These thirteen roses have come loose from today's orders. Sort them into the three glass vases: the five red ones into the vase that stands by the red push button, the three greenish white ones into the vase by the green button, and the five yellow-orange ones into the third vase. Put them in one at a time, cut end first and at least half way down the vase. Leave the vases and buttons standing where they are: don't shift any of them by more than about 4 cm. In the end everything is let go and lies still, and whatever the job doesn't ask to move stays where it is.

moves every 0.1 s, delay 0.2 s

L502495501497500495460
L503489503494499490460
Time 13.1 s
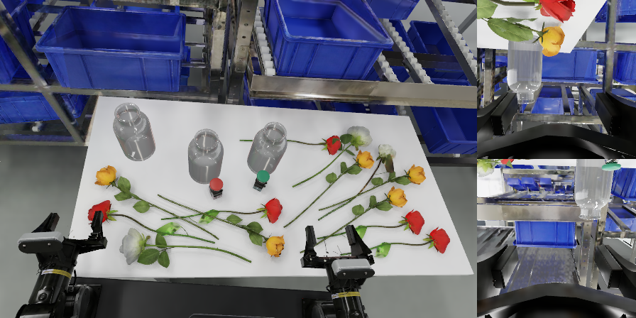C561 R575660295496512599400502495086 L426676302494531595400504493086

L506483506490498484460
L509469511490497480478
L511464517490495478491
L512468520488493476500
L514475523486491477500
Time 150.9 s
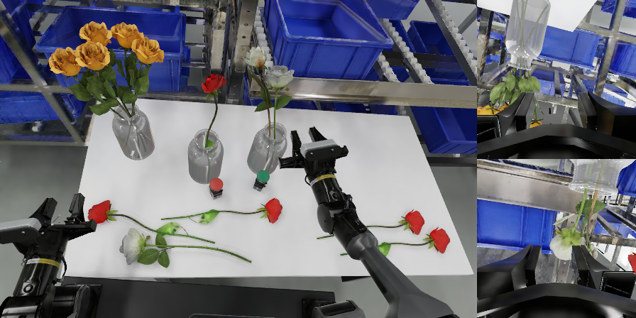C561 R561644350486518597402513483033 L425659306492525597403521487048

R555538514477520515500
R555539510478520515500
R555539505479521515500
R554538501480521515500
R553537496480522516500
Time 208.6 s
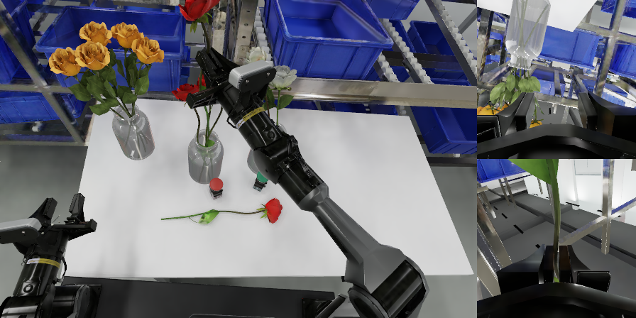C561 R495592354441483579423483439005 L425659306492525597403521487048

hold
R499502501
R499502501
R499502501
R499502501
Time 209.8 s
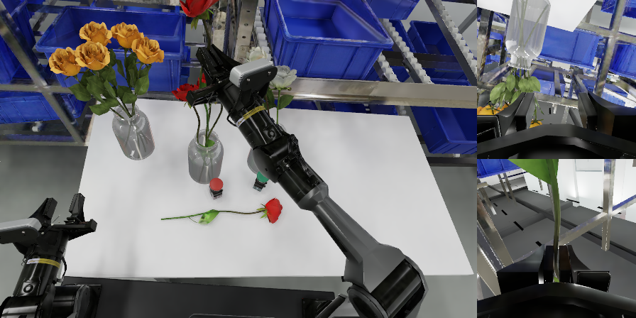C561 R496590355442481579423483439005 L425659306492525597403521487048

R499508498
R499515498501499501496
R498524497
R498527496
R497530497
R496531497501498499496
R495535498
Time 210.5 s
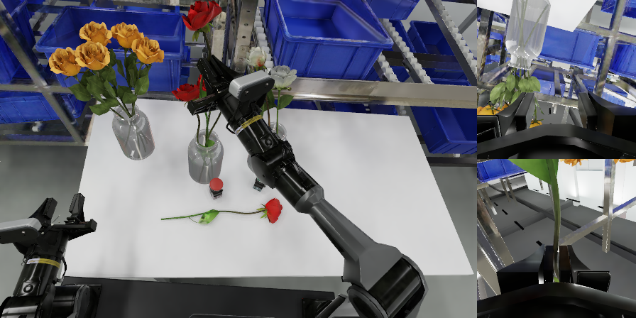C561 R496597355442481579423482439005 L425659306492525597403521487048

R494539498501498498496
R495543499501499497496
R496545499501499497496
R497538499501500497496
R499538498501500497496
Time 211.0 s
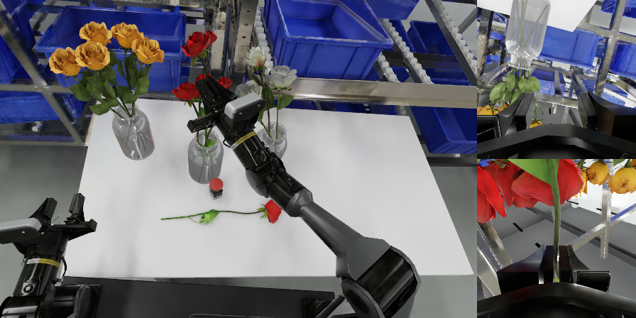C561 R495612355441481579423483438005 L425659306492525597403521487048

R502539498502501497496
R503535498502501497496
R504536499501501497496
R506534500
R506532500501501498496
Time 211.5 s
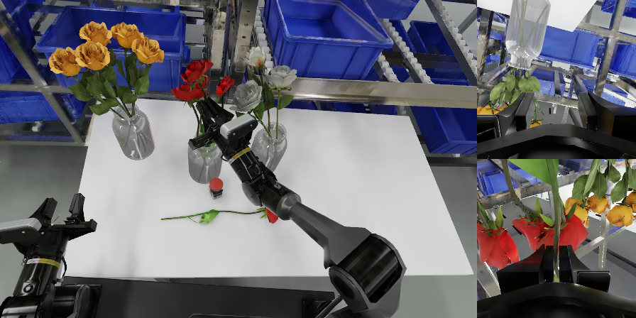C561 R495628355441484579422487439005 L425659306492525597403521487048

R506528500
R505523499
R505518498502501499496
R504515498
R504511498
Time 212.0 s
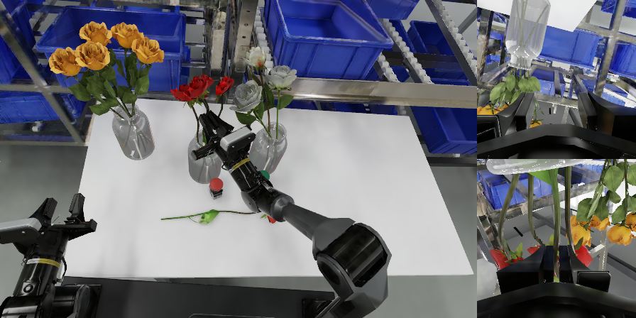C561 R497640355442485580421488440005 L425659306492525597403521487048

R503509498501500498496
R503510498
R503512499
R503514499
R503514499
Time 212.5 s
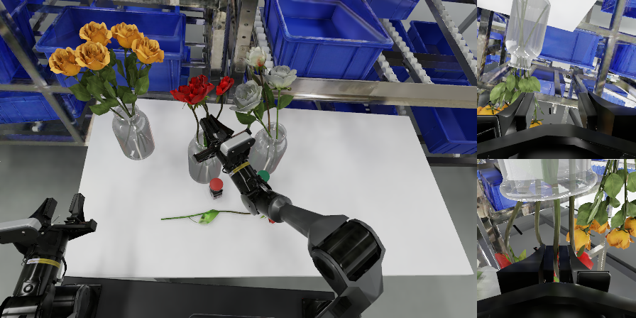C561 R497643355442484580421489440005 L425659306492525597403521487048

R503510498499500498540
R503507498500500498540
R502504498500500499532
R502503498500500499512
R501503497
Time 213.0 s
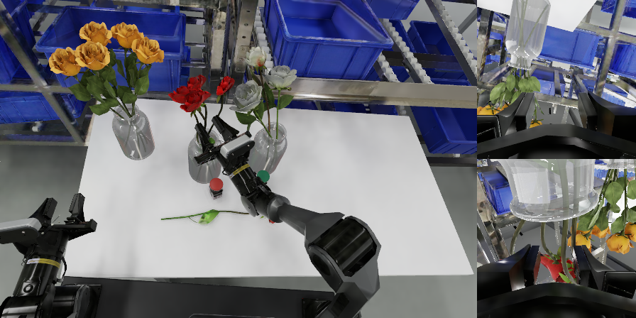C561 R498646355442484580420490440041 L425659306492525597403521487048

R502503497
R501502498
hold
hold
hold
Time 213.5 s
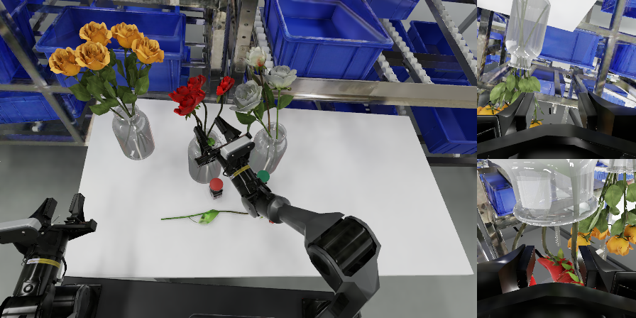C561 R498647355442485580420491440047 L425659306492525597403521487048

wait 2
R509502488
R518505477499500499500
R530512464496500498500
R538516456493500498500
R536524467485502501500
R530528482478504504500
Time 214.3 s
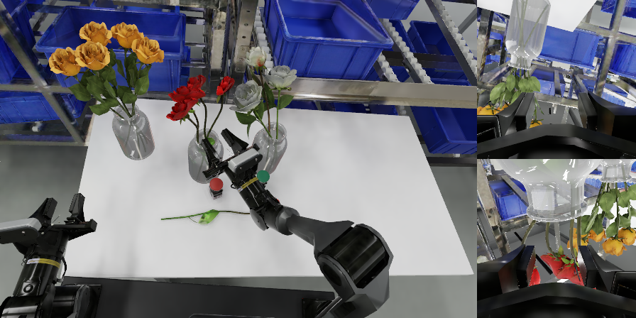C561 R505652346442492581420491441047 L425659306492525597403521487048

R523530498473507508483
R521535506468509509483
R518535510467511511492
R516532511467511513500
R513527511469512515500
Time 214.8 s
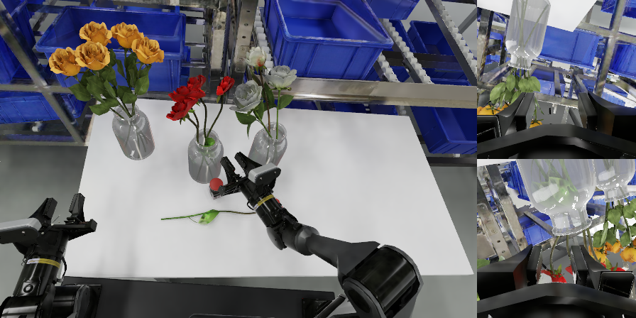C561 R516662339447512584418468453031 L425659306492525597403521487048

R511523511470513516500
R510521509471514516500
R509520508472514516500
R508520505472514516500
R507519504472514516500
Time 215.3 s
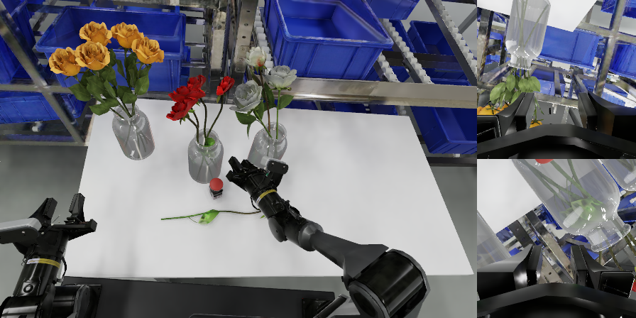C561 R522672342457536583423437487031 L425659306492525597403521487048

R505519501472515516500
R504519498471515516500
R503520494471515515500
R502522491470514514500
R501524487470514512500
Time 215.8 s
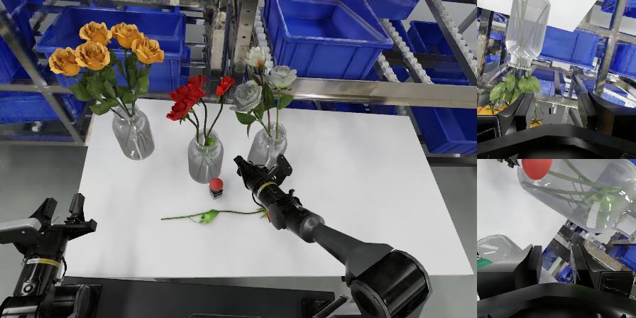C561 R524678343463555575442423527031 L425659306492525597403521487048

R501526484469514512500
R501528479468514510500
R501530476466514509500
R502533472465514507500
R503534469464514505500
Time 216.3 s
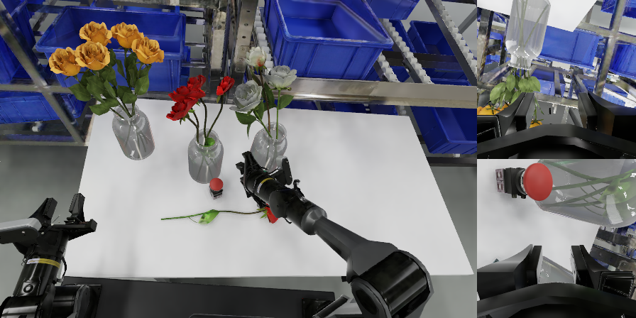C561 R525683338465572560467430564031 L425659306492525597403521487048

R503532466464514504500
R504530463463515503500
R505528462464515502500
R506526461464514501500
R507524462467513500500
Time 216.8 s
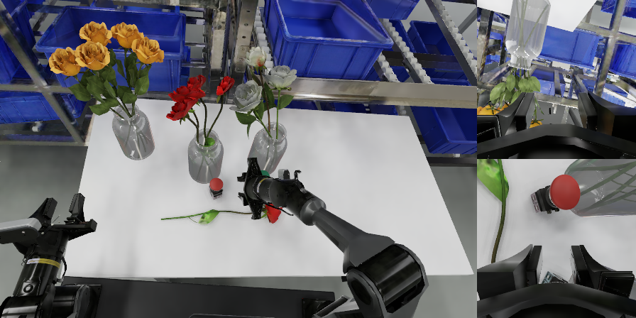C561 R526691329466587537490458590031 L425659306492525597403521487048

R507521463469512499500
R507519466472510499500
R507517468474508498500
R505515472479504498500
R503512475483502499500
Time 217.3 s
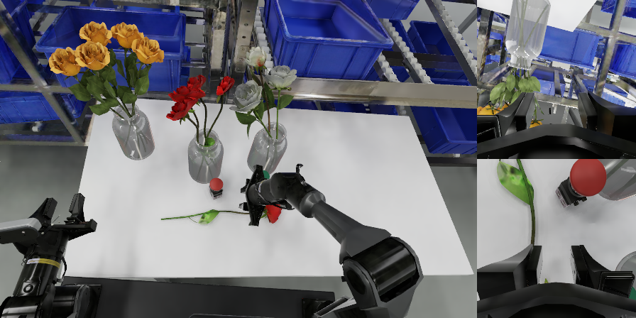C561 R528695322468593517509485598031 L425659306492525597403521487048

R502511477486500499500
R501511478487499499500
R501511478487499498500
R501511478487499498500
R501509480489499499500
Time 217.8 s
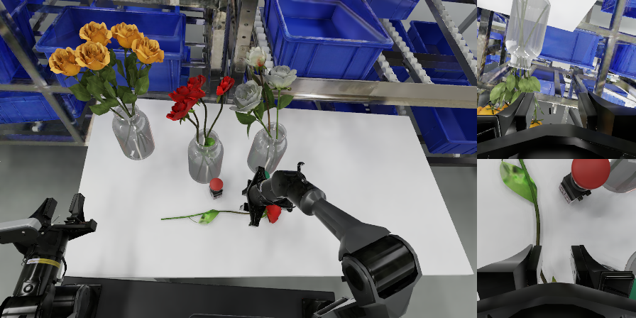C561 R529696321469594513513490599031 L425659306492525597403521487048

R500506484491499499500
R500503488494499499500
R501502492496499499500
R500501496
hold
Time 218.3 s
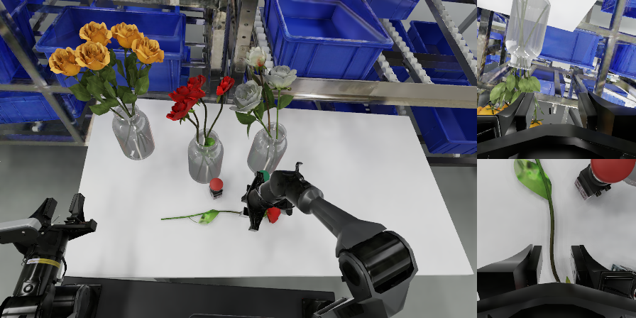C561 R529698317469595505512499599031 L425659306492525597403521487048

hold
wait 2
R497508501
R494516502
R495514502
R494514503
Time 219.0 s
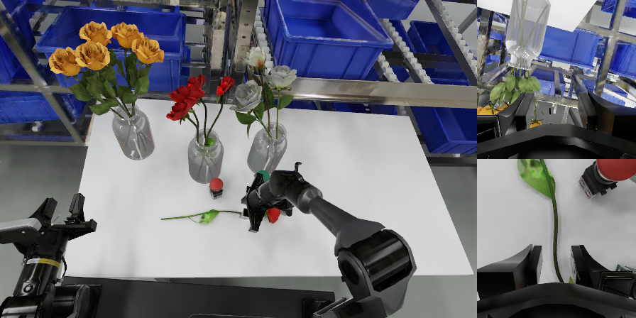C561 R529699316470595502512501599031 L425659306492525597403521487048

R495514502
R496515501
R497514500
R498512500
R499511500
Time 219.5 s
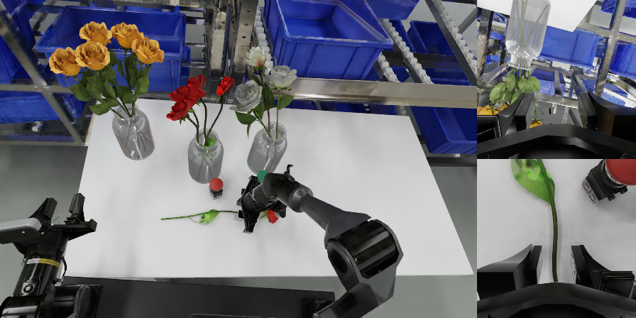C561 R526705316470595502512501599031 L425659306492525597403521487048

R499509499
R499509499
R499509499
R500507499
R501504499
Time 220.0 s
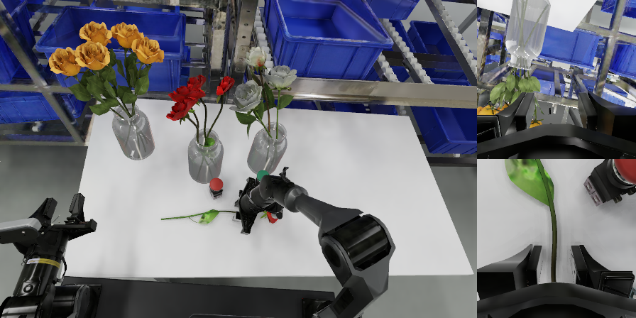C561 R525709317470595502512501599031 L425659306492525597403521487048

R502504498
R502504498501500500469
R502504498501500500469
R503504498500500499485
R504504500
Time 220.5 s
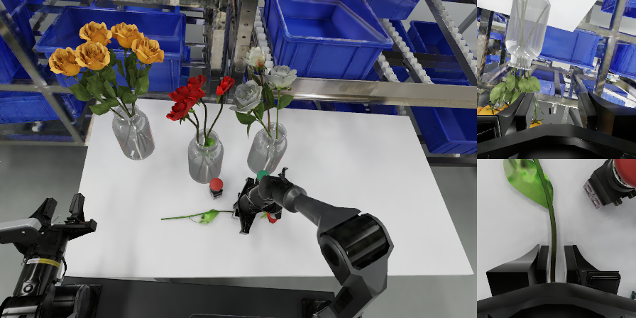C561 R524709317469595503512501599011 L425659306492525597403521487048

R503504500
R503504499
R503504500
R503504500
R503504500
R503503500
R503504500
R503504499
R503503500
R503503500
R503487501500500500496
R502470503
R502445499500497501496
R501424496501494502496
R494413499508488503496
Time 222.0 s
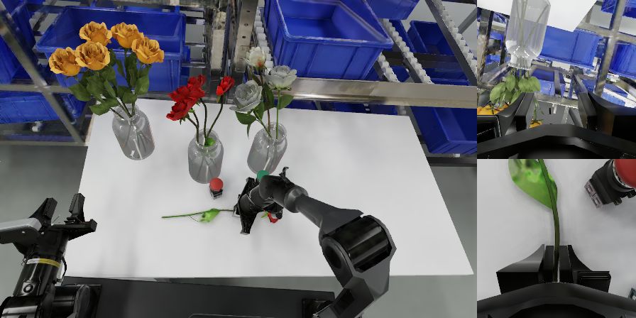C561 R525706316469595502511501599005 L425659306492525597403521487048

R488411504513482504496
R482414509519478505496
R479417511522476506496
R479422511525476505496
R480424514527477505496
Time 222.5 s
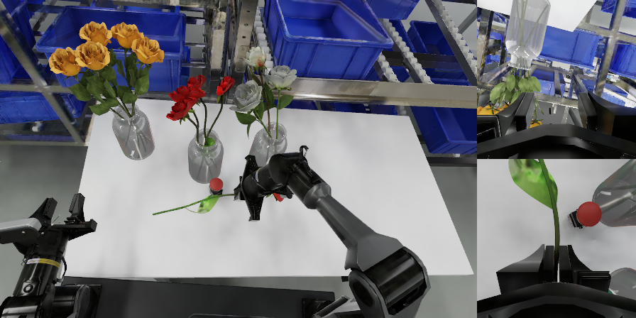C561 R521675319464593508491488599005 L425659306492525597403521487048

R482427516529477504496
R484429518530478503496
R486431519532479502496
R487431520533480501496
R488431521534481500496
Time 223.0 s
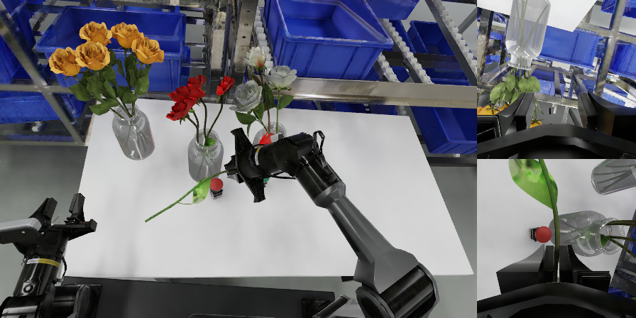C561 R513650325456586525461457581005 L425659306492525597403521487048

R488430522535481499496
R489432523535482498496
R489434524535483497496
R490437524536484495496
R490437524537485495496
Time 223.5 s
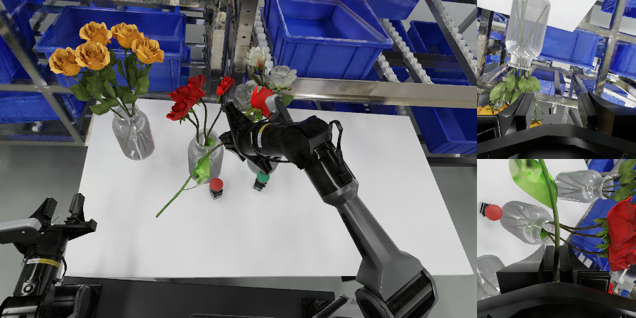C561 R509629333451576543439435546005 L425659306492525597403521487048

R491435524538485494496
R491433524539486494496
R493432523539487493496
R494432522539488492496
R495435521538489491496
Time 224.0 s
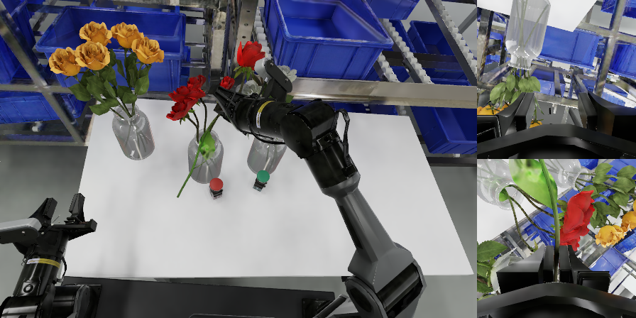C561 R505614341449565557423436504005 L425659306492525597403521487048

R496437519538490491496
R497444518535492492496
R497449517532494493496
R498454515528495494496
R499456512525496496496
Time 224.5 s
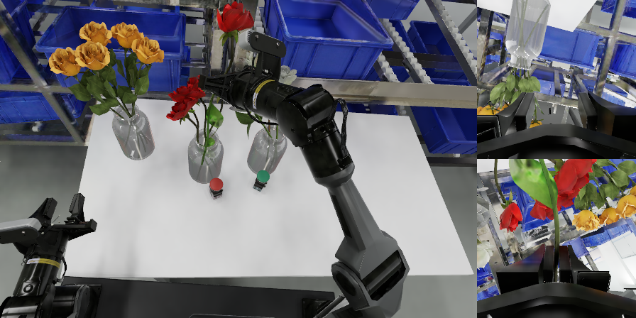C561 R503603350450553568415458470005 L425659306492525597403521487048

R501458507520498500496
R502458503517499504496
R502458500514500506496
R502458499513500507496
R503459499513501507496
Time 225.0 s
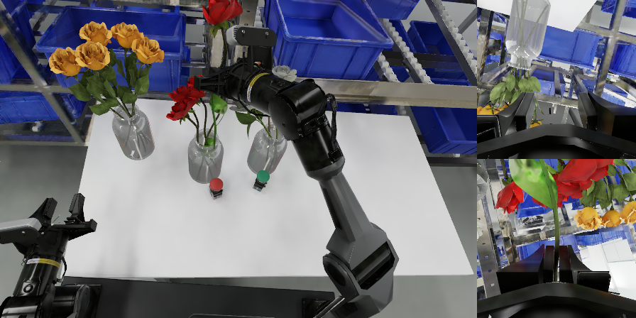C561 R502602354451551571413472460005 L425659306492525597403521487048

R503461498512501507496
R503465498511500506496
R503470497509500506496
R503480498506500504496
R502490499503500502496
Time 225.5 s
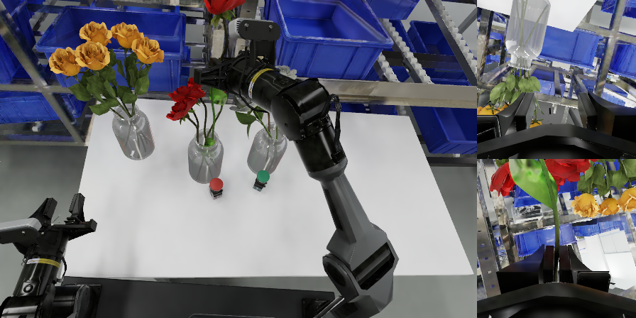C561 R502596354450544575413473458005 L425659306492525597403521487048

hold
R500502502
R500502501
R500502501
R500502501
R500502501
R500502501
R500502501
R500502501
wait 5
R497510504
R494519507
R493525508500500499496
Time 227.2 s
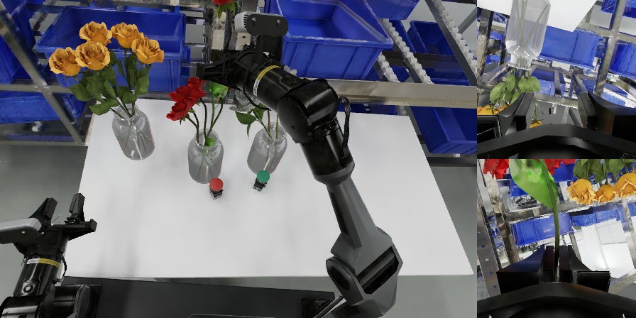C561 R502592354449539576414472457005 L425659306492525597403521487048

R494525506
R496523502
R497522499
R497523497
R496525496501499502496
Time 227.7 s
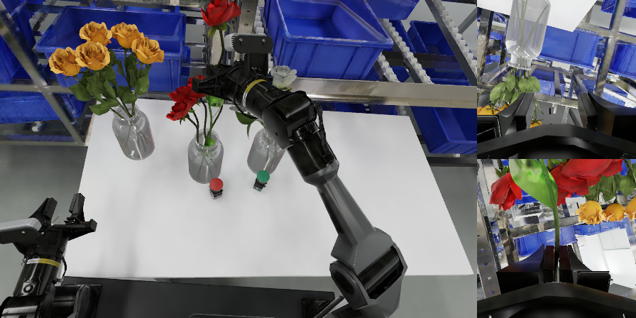C561 R500606358450542576413474458005 L425659306492525597403521487048

R495529496
R494533496500499501496
R494527496
R496527496500499501496
R498529496
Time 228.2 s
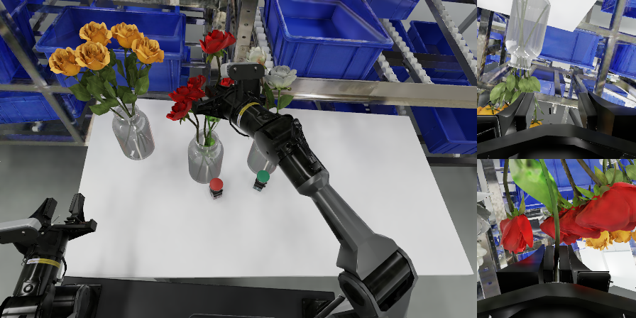C561 R500621358450543575413474458005 L425659306492525597403521487048

R499527495500499502496
R499530495
R500531496499500502496
R500529496
R500524496499500502496
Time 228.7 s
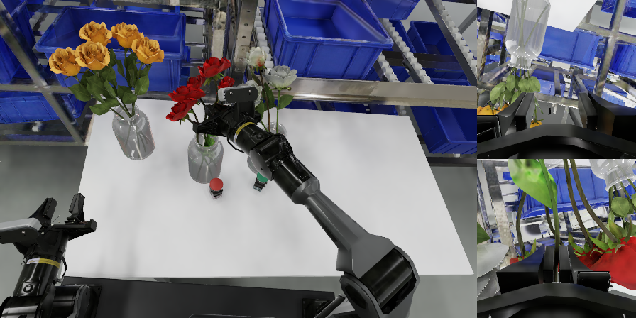C561 R500636357450544575413475457005 L425659306492525597403521487048

R498520496
R498517496499500501496
R497515497
R496512497
R496512497
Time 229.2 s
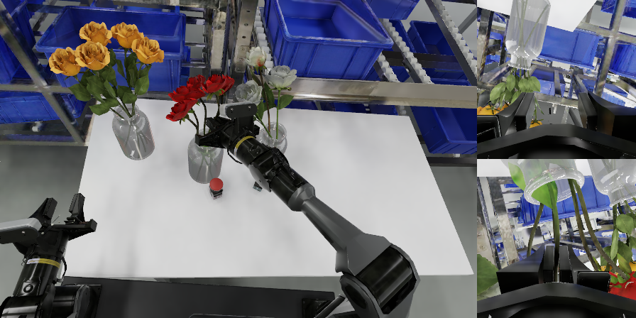C561 R502646355450544575413473458005 L425659306492525597403521487048

R495512497
R495513496498499500496
R495513496
R495513496
R496511497
